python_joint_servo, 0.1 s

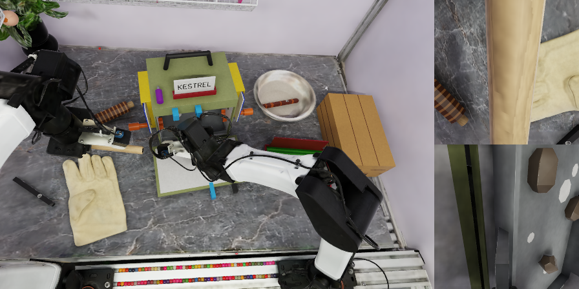R joints 48 113 68 -7 27 -60, 374 -3 51, 70 10 -71, 70 10 71, 6. L joints -9 87 80 -73 -1 88, 293 258 171, 16 -2 -99, -98 13 -16, 19. Camera 12 22 734, 44 -10 -89, -5 -99 9
right.servo_j([0.838, 1.970, 1.181, -0.116, 0.466, -1.045])
right.gripper.move(0.006)
left.servo_j([-0.165, 1.511, 1.389, -1.270, -0.009, 1.538])
left.gripper.move(0.019)

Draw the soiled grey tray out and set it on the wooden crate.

right.servo_j([0.851, 1.922, 1.140, -0.128, 0.460, -1.044])
right.gripper.move(0.000)
left.gripper.move(0.005)
